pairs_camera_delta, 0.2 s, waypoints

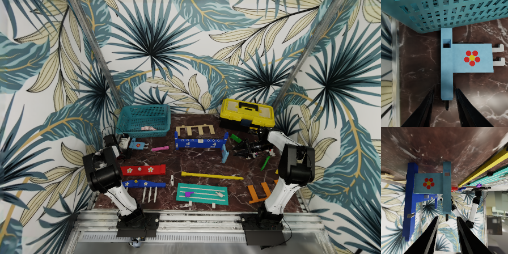R 256 141 873, -88 29 38, -2 78 -63, 36. L -404 165 978, -2 15 99, 99 11 0, 42. Camera 893, 2 -63 -78

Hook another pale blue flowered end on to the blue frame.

R: position x=+0 y=-1 z=-1 rotation rx=+0.2 ry=-0.2 rz=+0.0 grip=+1 | L: position x=+4 y=-1 z=+7 rotation rx=+0.1 ry=-0.1 rz=+0.3 grip=+1
